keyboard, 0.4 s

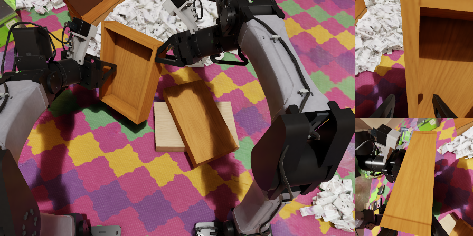R -2 450 379, -87 50 6, 39 58 71, 40. L -148 531 408, 56 52 65, 82 -23 -52, 52. Camera 716, 7 90 44, 100 -8 0

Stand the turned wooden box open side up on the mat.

R> x40 L> x52
